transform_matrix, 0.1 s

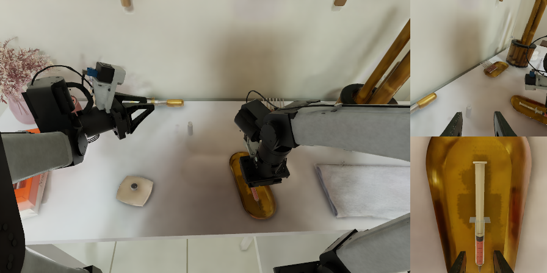R 227 -128 39, 8 1 -100, 5 -100 0, 29. L 370 130 199, 49 -86 -12, -85 -51 12, 34. Camera -45 57 558, 64 -11 -76, -13 -99 4
right matrix: 0.995 0.055 0.079 0.227 0.054 -0.999 0.005 -0.128 0.079 -0.001 -0.997 0.039; gripper: 0.029
left matrix: 0.165 -0.854 0.494 0.370 -0.039 -0.506 -0.862 0.130 0.986 0.123 -0.117 0.199; gripper: 0.034

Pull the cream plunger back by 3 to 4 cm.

right matrix: 0.991 0.055 0.119 0.224 0.053 -0.998 0.024 -0.130 0.120 -0.017 -0.993 0.096; gripper: 0.030
left matrix: 0.165 -0.854 0.494 0.369 -0.039 -0.506 -0.862 0.130 0.986 0.123 -0.117 0.199
